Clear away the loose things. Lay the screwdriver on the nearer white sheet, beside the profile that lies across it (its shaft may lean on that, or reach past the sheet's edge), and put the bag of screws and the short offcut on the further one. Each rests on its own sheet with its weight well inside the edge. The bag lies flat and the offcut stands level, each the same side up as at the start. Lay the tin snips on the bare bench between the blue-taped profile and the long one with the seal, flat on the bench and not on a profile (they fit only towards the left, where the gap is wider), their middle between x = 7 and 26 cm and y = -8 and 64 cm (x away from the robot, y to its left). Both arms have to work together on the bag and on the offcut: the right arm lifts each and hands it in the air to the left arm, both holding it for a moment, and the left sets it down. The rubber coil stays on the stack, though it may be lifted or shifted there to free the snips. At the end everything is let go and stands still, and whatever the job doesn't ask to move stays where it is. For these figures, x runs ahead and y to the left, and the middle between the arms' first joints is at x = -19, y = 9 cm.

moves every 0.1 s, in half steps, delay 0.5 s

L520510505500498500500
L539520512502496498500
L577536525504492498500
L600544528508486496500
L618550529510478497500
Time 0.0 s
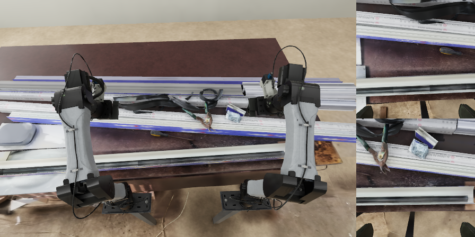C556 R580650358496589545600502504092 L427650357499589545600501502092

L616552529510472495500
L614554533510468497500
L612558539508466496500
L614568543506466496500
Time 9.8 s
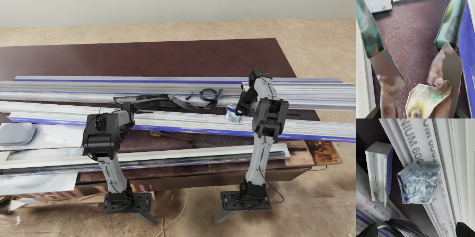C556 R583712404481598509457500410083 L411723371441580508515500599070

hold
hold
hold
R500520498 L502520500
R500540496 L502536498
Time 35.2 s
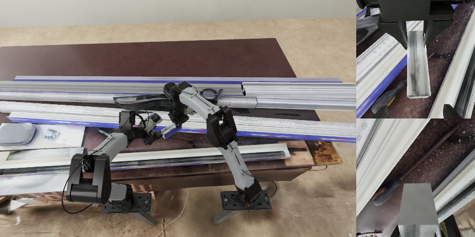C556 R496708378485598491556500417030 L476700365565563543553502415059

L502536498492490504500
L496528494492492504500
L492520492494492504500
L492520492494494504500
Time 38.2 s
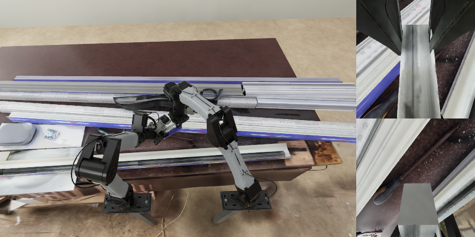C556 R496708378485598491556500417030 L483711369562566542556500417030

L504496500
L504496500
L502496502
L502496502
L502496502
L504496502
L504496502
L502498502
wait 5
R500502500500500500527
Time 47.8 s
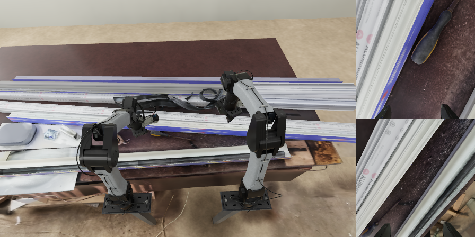C556 R557692378499600500552501414056 L458717378518594528524524406054

L512498499502514502500
L510496499500510500500
L512496499500508498500
L512496499500508498500
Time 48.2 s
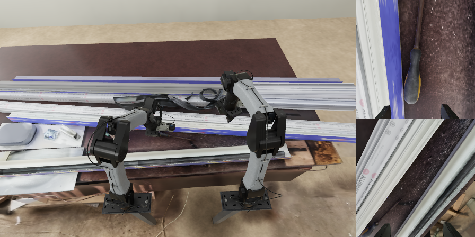C556 R557692378499600500552501414056 L473721377517596523486525404054

L512498497498506498500
L510500497
L508500496
L504502494
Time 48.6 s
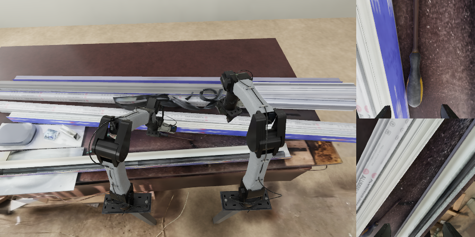C556 R557692378499600500552501414056 L473721377516596523482526405054

L504500496
L504500496
hold
hold
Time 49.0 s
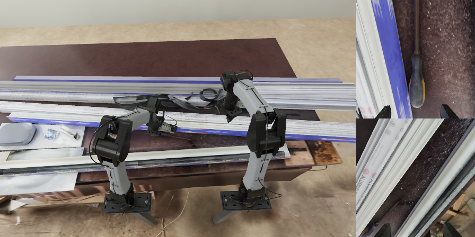C556 R557692378499600500552501414056 L473720377516596523480526406054

hold
hold
hold
L498522504502500498486
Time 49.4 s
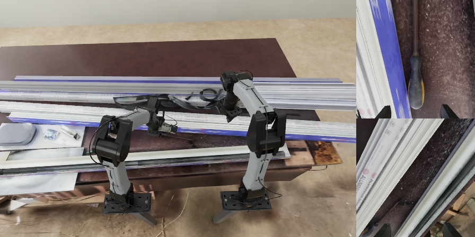C556 R557692378499600500552501414056 L474720377518596522480526405054

L499544510506500498486
L497576512506500498493
L490606499500500500500
L488604493
L489590491494500504500
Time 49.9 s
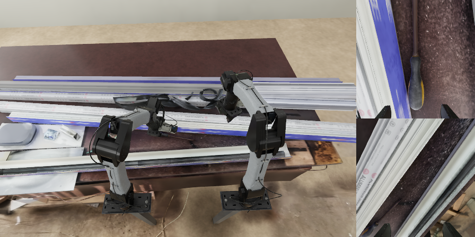C556 R557692378499600500552501414056 L474720377518596523480527406047

L492562492
L491548491
L489532489
L487522489
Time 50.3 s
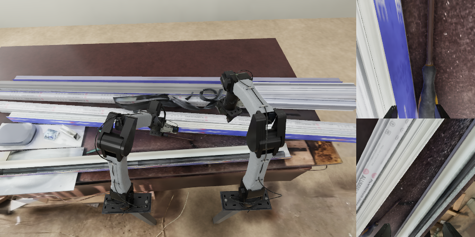C556 R557692378499600500552501414056 L476732382521594529480533408040

L487514489
L489512489
L489514489
L487512489
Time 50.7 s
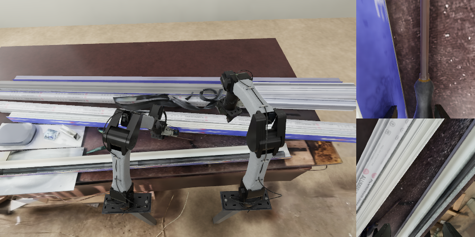C556 R557692378499600500552501414056 L476739383520594528480532408040

L489514487
L493510490
L494506498
L496502500
L496502500
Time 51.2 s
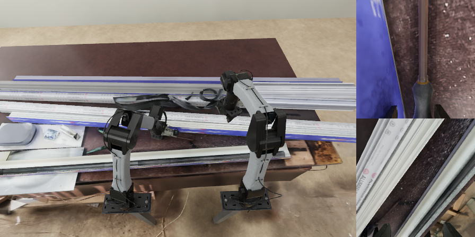C556 R557692378499600500552501414056 L476740383520594528480532408040

L496500500
L496500500
hold
hold
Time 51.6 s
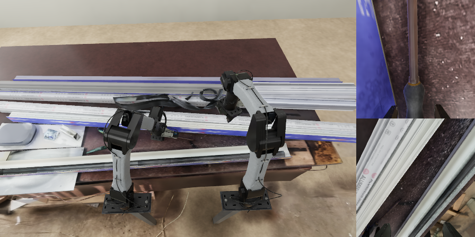C556 R557692378499600500552501414056 L476741382520594527479531407040

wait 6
L500500500500500500460
L500500500500500500460
L500500498498500500482
L500500500498500500482
L500500500498500500482
L503460514504500496490
L508422529512500495490
